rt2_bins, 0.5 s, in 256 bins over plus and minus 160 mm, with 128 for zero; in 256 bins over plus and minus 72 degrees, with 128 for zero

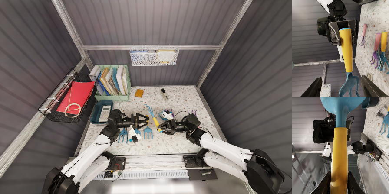R 155 -24 238, -6 100 1, -5 1 -100, 24. L 193 56 259, 9 -99 -6, 3 6 -100, 67. Camera -50 59 796, 63 -1 -78, -2 -100 -1

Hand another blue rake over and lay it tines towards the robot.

0 128 128 128 128 128 128 245 128 128 127 128 128 128 71
